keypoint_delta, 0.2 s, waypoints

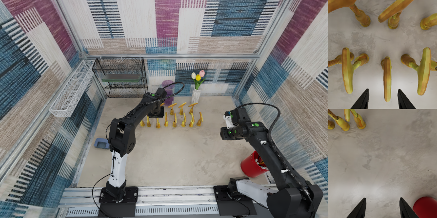R 339 698 379, -1 91 40, 100 0 2, 44. L -57 743 541, -2 96 28, 100 1 3, 38. Camera 883, -1 78 63, 100 1 0

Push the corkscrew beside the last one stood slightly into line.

R500500500496500499505500500 L505519506500497504509499504
